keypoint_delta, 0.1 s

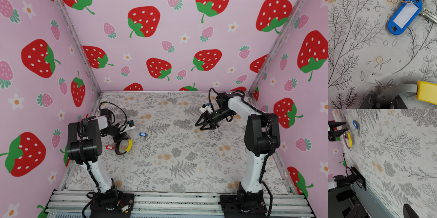R 184 745 489, -76 63 -16, 64 77 0, 48. L -243 863 500, 41 89 21, 41 3 -91, 24. Camera 880, -1 77 64, 100 1 0

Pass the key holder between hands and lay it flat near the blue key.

R501509500489477500485491492 L503504498500495516519498473
